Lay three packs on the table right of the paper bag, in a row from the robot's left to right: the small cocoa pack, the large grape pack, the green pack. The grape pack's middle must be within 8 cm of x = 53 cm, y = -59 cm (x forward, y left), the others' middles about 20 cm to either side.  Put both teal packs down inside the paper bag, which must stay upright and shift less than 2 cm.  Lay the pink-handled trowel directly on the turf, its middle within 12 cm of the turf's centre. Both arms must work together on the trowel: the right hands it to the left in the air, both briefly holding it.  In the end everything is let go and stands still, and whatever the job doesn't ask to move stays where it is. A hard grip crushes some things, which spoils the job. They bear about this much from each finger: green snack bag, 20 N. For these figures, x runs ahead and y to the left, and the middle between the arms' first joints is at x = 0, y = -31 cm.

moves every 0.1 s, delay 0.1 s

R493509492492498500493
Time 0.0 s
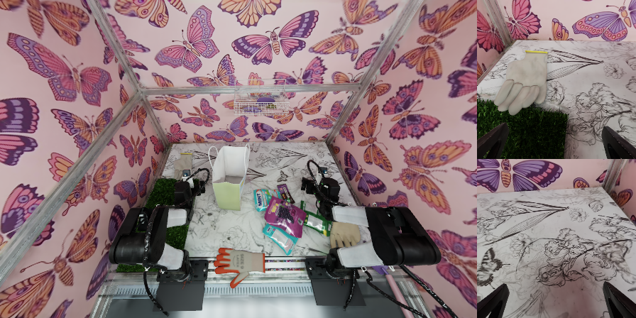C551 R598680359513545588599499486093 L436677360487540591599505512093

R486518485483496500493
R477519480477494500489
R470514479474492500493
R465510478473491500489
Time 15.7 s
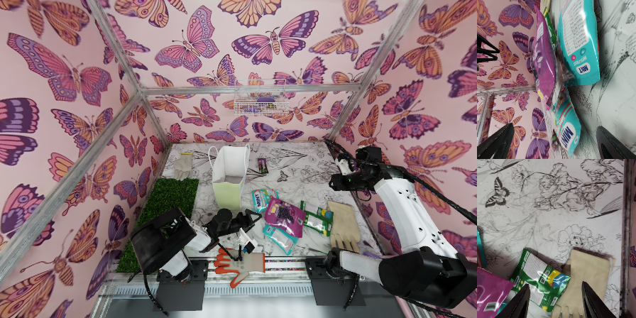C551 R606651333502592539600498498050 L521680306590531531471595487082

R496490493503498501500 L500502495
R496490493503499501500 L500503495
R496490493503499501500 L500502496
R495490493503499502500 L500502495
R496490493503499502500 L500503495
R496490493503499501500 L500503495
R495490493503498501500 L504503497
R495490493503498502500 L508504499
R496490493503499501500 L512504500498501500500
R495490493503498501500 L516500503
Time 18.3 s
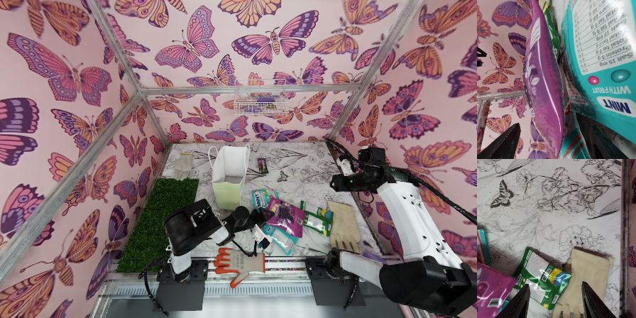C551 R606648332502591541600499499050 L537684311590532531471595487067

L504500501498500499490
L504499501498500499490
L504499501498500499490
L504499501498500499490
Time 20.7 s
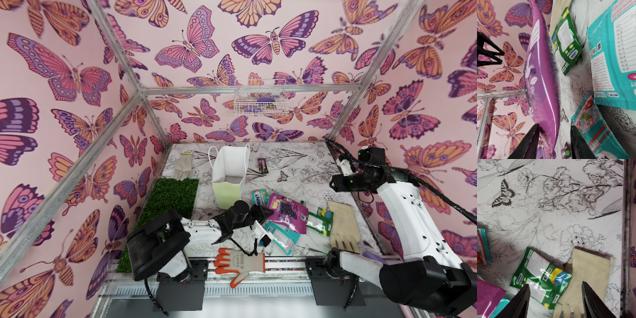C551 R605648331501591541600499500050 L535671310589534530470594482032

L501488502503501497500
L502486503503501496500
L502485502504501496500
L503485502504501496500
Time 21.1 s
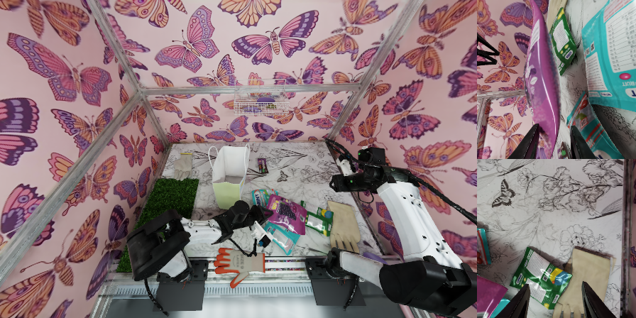C551 R605648331501591541600499500050 L535672309589535530469593482031

L503485502504501496500
L503485502504501496500
L502486502504501496500
L503485502504501496500
L502486502504501496500
L507487517504493497500
L512488531504485498500
L512489533504484498500
L513494538503482499500
L514498539502480499500
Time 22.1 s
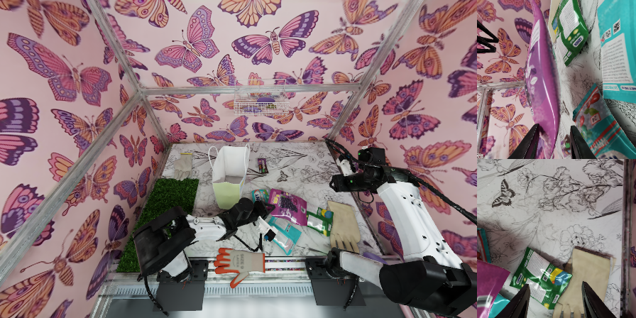C551 R605648331501591541600499500050 L538671317584535541471594481031

L516498540502480499500
L518499541501479499500
L517500542501478500500
L517501542501479500500
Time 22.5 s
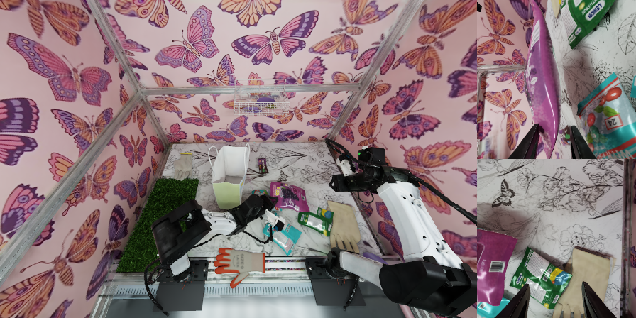C551 R605648331501591541600499500050 L545672329575536556473593477031

L517504542501478501500
L516507542501478502500
L516508540501478503500
L515508540501478503500
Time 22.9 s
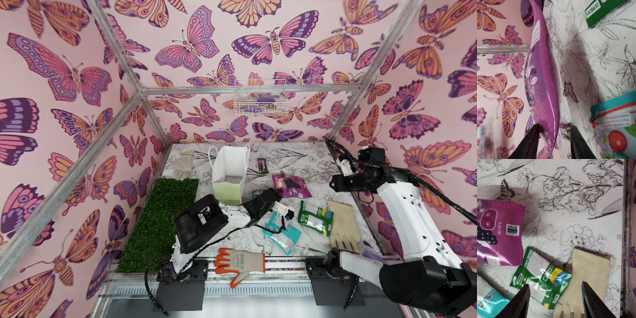C551 R605648331501591541600499500050 L553675341562537569475593473031

L514508540501477502500
L514508539501477502500
L513509540501477502500
L513510539502478503500
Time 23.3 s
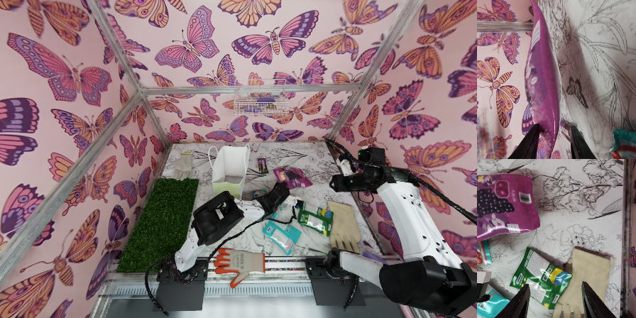C551 R605648331501591541600499500050 L560678353547537580479593469031

L513511540502478503500
L505509527501483502500
L504511526500485502500
L506513528500486502500
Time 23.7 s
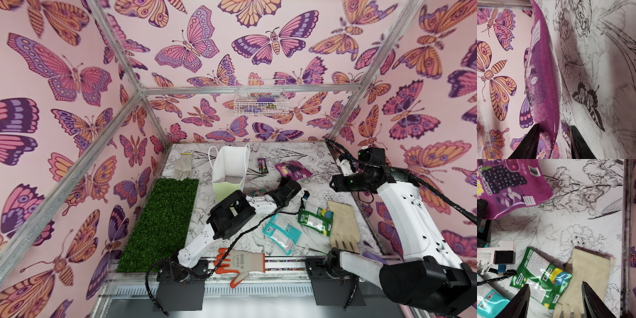C551 R605648331501591541600499500050 L566681363533537587481593467031

L509510528501488501500
L506513529501490500500
L500515530500490501500
L500512533500491499500
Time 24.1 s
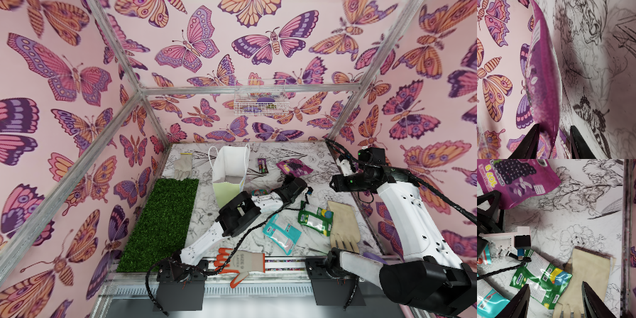C551 R605648331501591541600499500050 L573684371528536589485593467031

L495510525500492500500
L496513518500494500500
L499515513500496501500
L503517512501497500500
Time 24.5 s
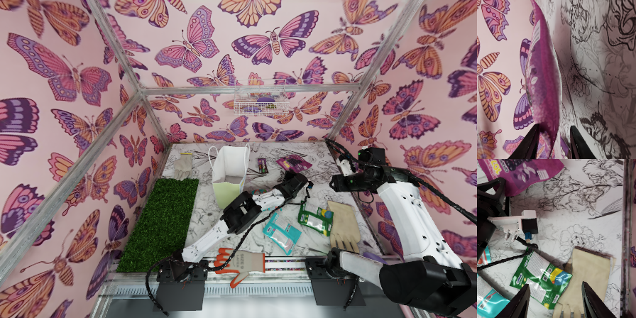C551 R605648331501591541600499500050 L575685377526534591489594468031

L499516509
L497517507500497502500
L496518507499498502500
L497520508499498502500
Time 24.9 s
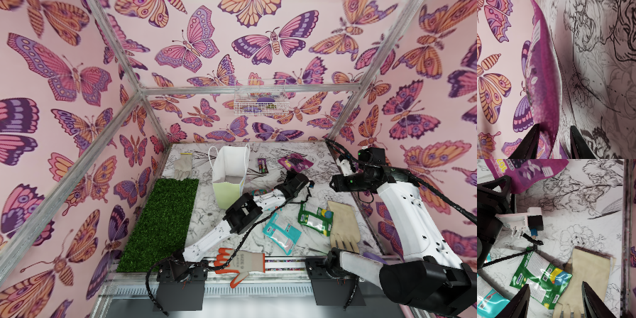C551 R605648331501591541600499500050 L577686379526532591492595469031

L497521508499498502500
L497523507498498503500
L496523506498498503500
L494522505497498504526
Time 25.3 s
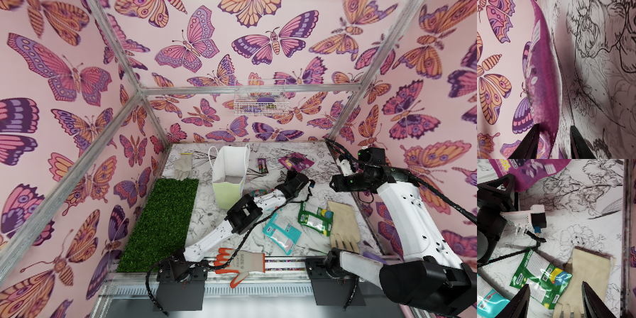C551 R605648331501591541600499500050 L579687380526530592494595471031

L493522504497498505526
L492520503497498505516
L493515503498498503500
L493510504
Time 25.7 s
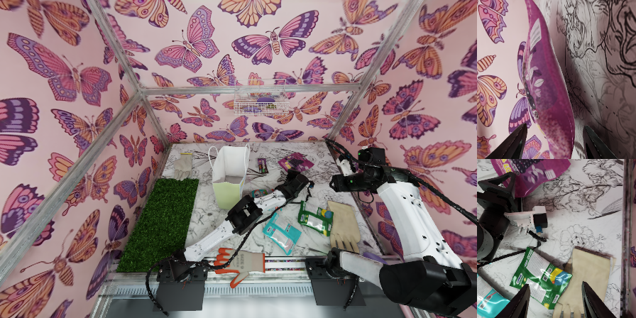C551 R605648331501591541600499500050 L578690380525532591491595469056

L494509504
L494509504
L494509504
L494509504
L494509504
L494508504
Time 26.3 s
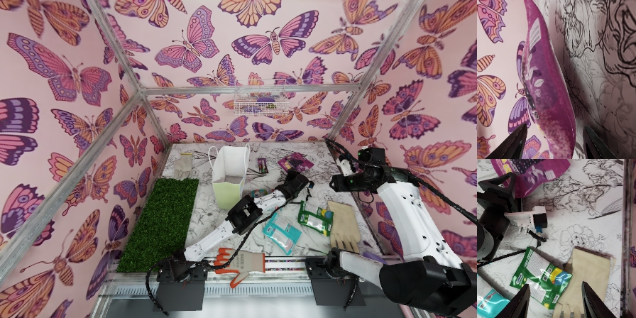C551 R605648331501591541600499500050 L578691381525532591491595469056

L495506503
L496506502
L496506501
L497506501
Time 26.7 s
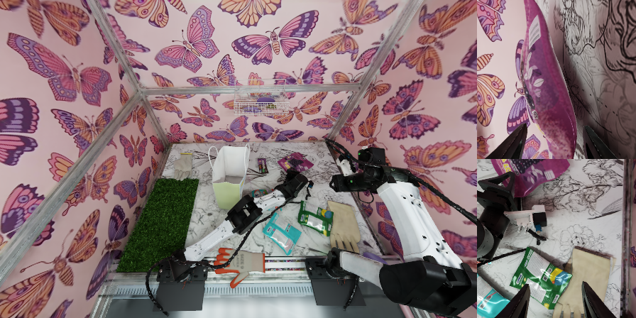C551 R605648331501591541600499500050 L578691381525532591492595469056

L497506501
L497506501
L496506500
L496506500
L497506500
L496506500
L496506500
L495499491502499499500
L493491482504498495500
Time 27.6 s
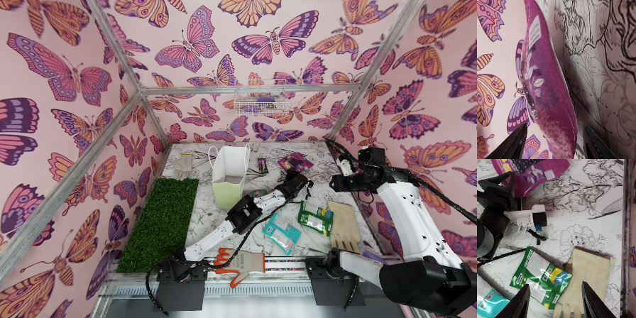C551 R605648331501591541600499500050 L577691381525531592493595470056

L488495470501498499500
L486498463498499504500
L490485460496500505500
L492472460496501504500
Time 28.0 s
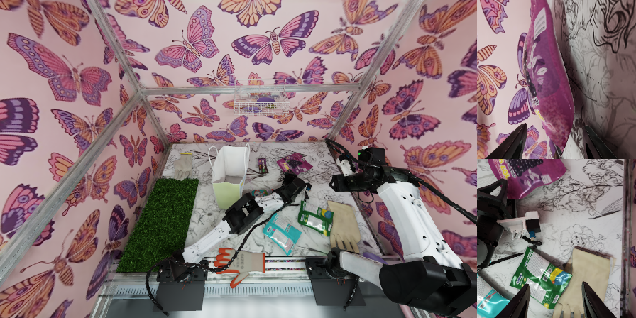C551 R605648331501591541600499500050 L572691374522531592493595469056

L486469460495502502500
L479467461494501500500
L474467461494501498500
L474470461494501498500
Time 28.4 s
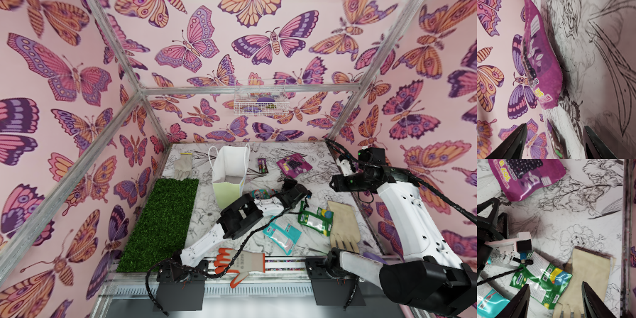C551 R605648331501591541600499500050 L567687362522539589488592463056

L472475461494502499500
L473479459494503501500
L481483467495503500500
L481484467495504500500
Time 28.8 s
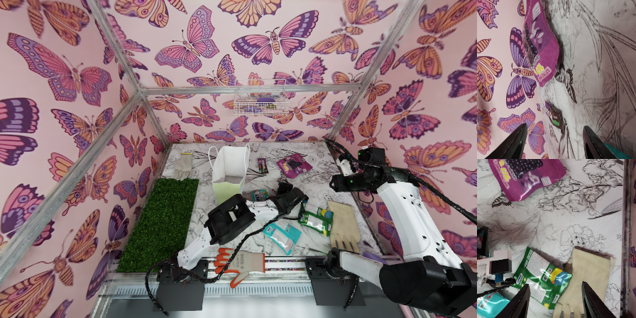C551 R605648331501591541600499500050 L558682352522544587487590457056

L478485466495504500500
L471487460494504502500
L480485468496504500500
L480485467496504499500
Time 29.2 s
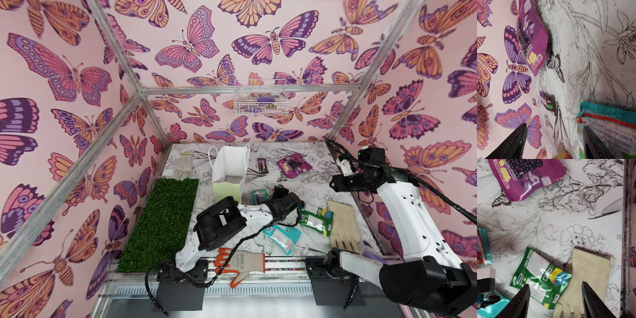C551 R605648331501591541600499500050 L550680343523549584484587454056

L476488466495504500500
L468491460494504501500
L477490468495503500500
L477492468495503499500
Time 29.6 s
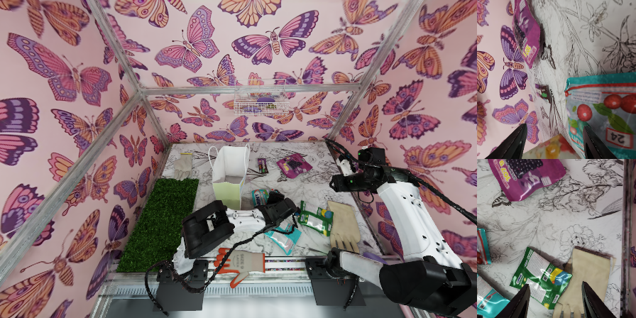C551 R605648331501591541600499500050 L543678334525553581482585450056

L474497467495504499500
L466501461494505501500
L466501458494506499500
L469500459495506496500
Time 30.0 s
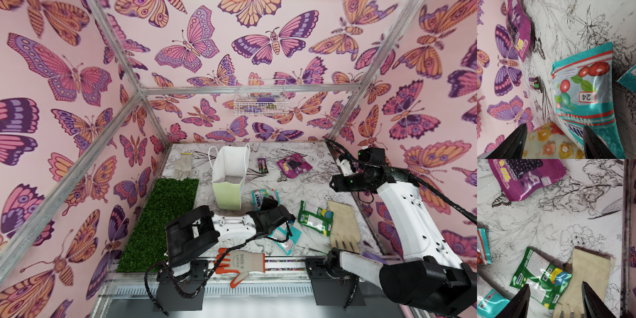C551 R605648331501591541600499500050 L534678325527557578481582447056

L474502466496506496500
L480510477496504498500
L486514487497503499500
L488517491498502501500
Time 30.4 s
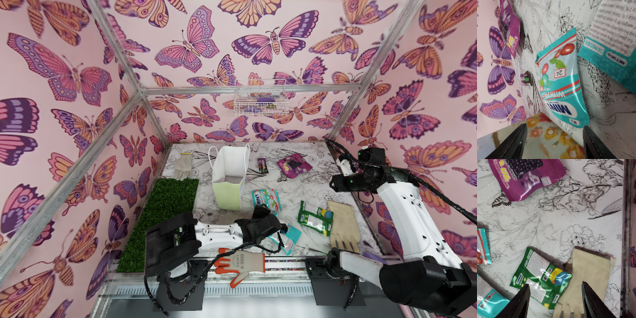C551 R605648331501591541600499500050 L527681318530559575479580444056

L488517492498502501500
L491515493498502501500
L491515493498502502500
L491514494498502502500
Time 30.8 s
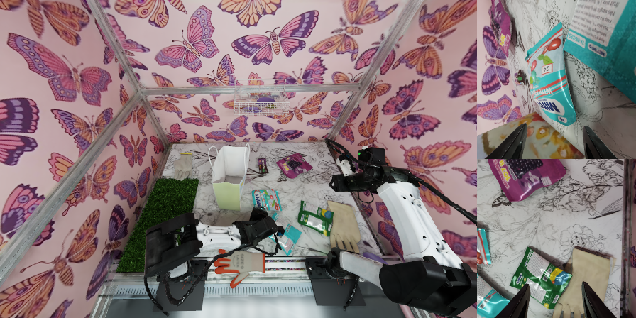C551 R605648331501591541600499500050 L525685317530560574478580443056

L490514494498502503500
L490514495498502503500
L490514495499501503500
L491513495499501503500
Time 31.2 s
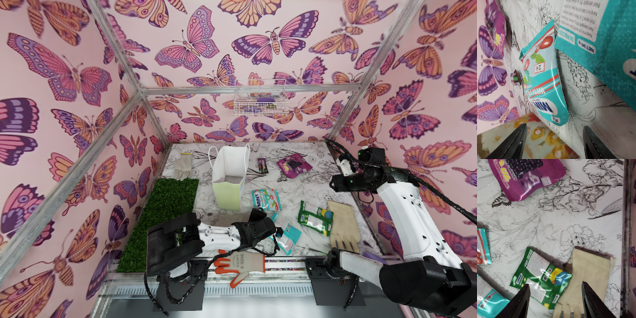C551 R605648331501591541600499500050 L524687316529562573478579443056

L491512495499502503500
L492508495
L492507495
L493506496
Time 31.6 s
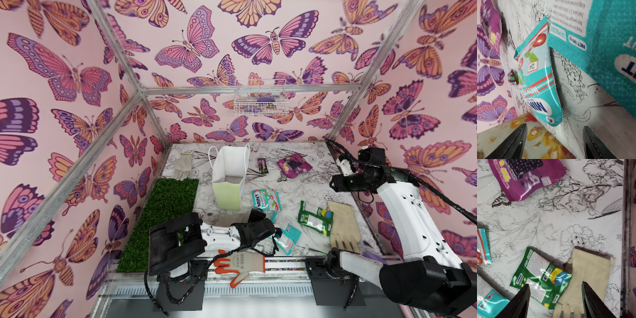C551 R605648331501591541600499500050 L523688316529562573477579442056

L493506496
L493506496
L493506495
L493506495
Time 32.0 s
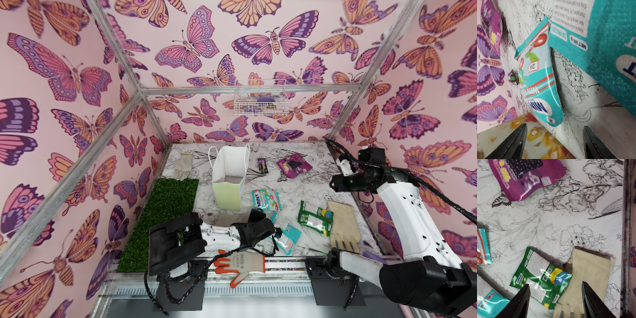C551 R605648331501591541600499500050 L523689316529562573477578442056

L494505496
L496503497
L496502497
L496502497
L496502497
L496502497
L496503497
L496502497
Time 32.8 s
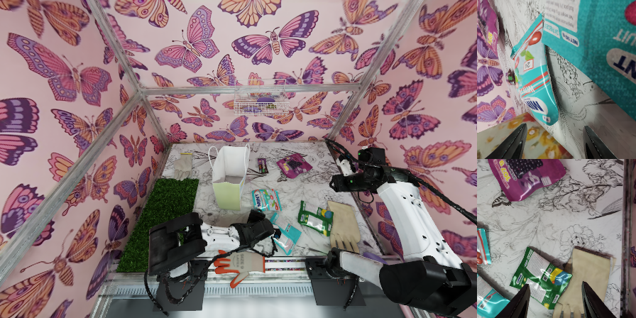C551 R605648331501591541600499500050 L522690316529563572475578442056

L498500498
L500498499
L500498499
L500498499
L500497499
L500498499
L500498499
L500498499
L500498499
L500498499
L502499503500499499500
L504500507
L506501510500498499500
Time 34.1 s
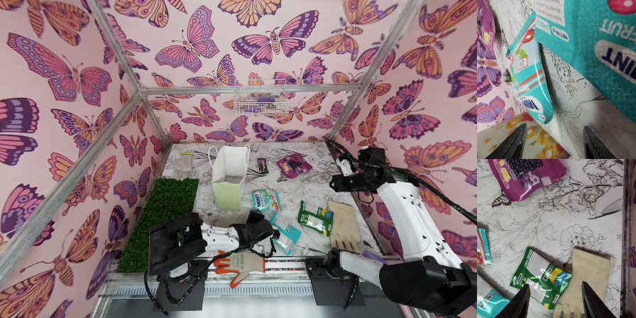C551 R605648331501591541600499500050 L521691316528563572475577442056

L508502513
L511503515500498499500
L513501516
L514500518
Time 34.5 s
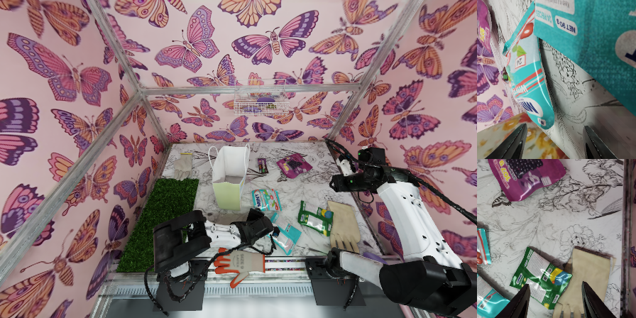C551 R605648331501591541600499500050 L522692319526564572476577441056

L514500519
L514501519
L514502519
L513503519
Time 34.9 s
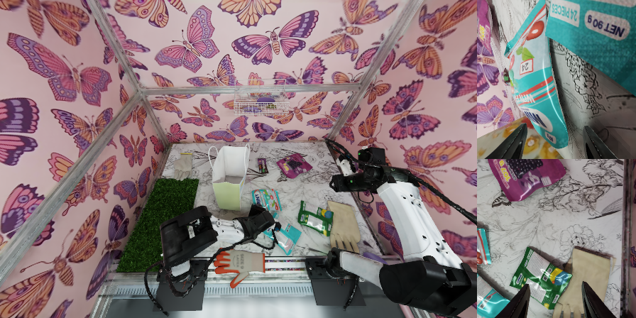C551 R605648331501591541600499500050 L525693325526563573477577441056

L512504519
L509504513500501501495
L507504507500501501495
L505503502500501501492
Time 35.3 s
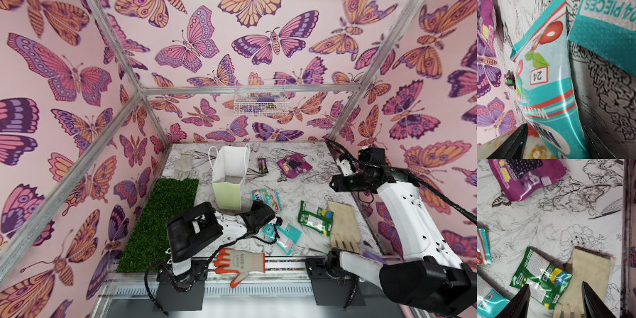C551 R605648331501591541600499500050 L527693329527563573478578442052

L505502501500500501492
L505501501500500500492
L505500502500500500492
L505499502500500500492
